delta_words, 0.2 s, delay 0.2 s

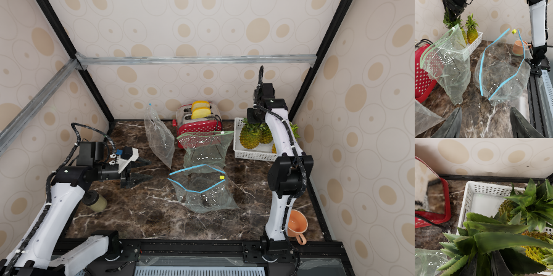R 221 626 639, 0 82 57, 100 -2 2, 16. L -218 586 337, 90 37 24, 26 0 -97, 58. Camera 878, -1 77 64, 100 1 0

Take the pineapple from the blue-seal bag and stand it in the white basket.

R left 2 down 42 away 1 tipaway 0 close 16 L tipaway 0 open 1
